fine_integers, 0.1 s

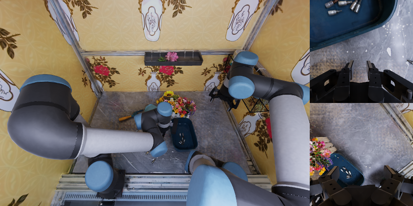R 329 -310 317, -1 -1 -100, -67 -74 1, 85. L 267 0 90, 0 0 -100, -96 27 0, 26. Camera -120 36 880, 64 2 -77, 1 -100 -2
32896,-31049,31746,29221,-11211,-65,8493,26712,50,8954,-18952,25008,48,2572

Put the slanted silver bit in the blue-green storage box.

32896,-31049,31747,29221,-11211,-65,8490,26507,10498,6459,-20387,23855,52,2610
